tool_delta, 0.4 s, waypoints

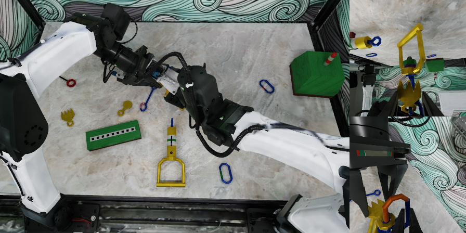R -12 498 366, -39 36 85, 61 -59 53, 6. L -55 540 367, 75 65 -14, 25 -7 97, 33. Camera 698, -2 91 42, 100 2 0

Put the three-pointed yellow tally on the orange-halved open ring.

R496500500499498500494 L498501501500501500515
